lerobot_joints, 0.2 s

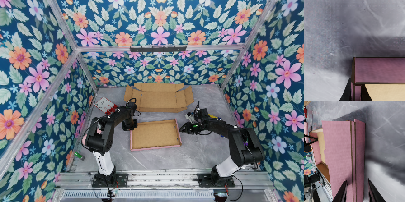R joints 8 93 47 -23 -43 16, 291 -145 53, 12 71 -70, 7 -70 -71, 34. L joints -16 106 69 -51 1 -22, 317 213 20, 1 -1 -100, 9 -100 1, 11. Camera -107 50 910, 61 1 -79, 0 -100 -2
{"right_j1.pos": 8.1, "right_j2.pos": 92.6, "right_j3.pos": 46.7, "right_j4.pos": -23.0, "right_j5.pos": -43.3, "right_j6.pos": 16.4, "right_grip.pos": 35, "left_j1.pos": -16.5, "left_j2.pos": 106.2, "left_j3.pos": 68.9, "left_j4.pos": -50.6, "left_j5.pos": 0.8, "left_j6.pos": -21.8, "left_grip.pos": 11}

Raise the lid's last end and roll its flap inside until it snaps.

{"right_j1.pos": 10.7, "right_j2.pos": 91.8, "right_j3.pos": 44.6, "right_j4.pos": -17.5, "right_j5.pos": -41.8, "right_j6.pos": 21.5, "right_grip.pos": 36, "left_j1.pos": -16.5, "left_j2.pos": 107.2, "left_j3.pos": 67.1, "left_j4.pos": -48.2, "left_j5.pos": 0.6, "left_j6.pos": -21.4, "left_grip.pos": 0}
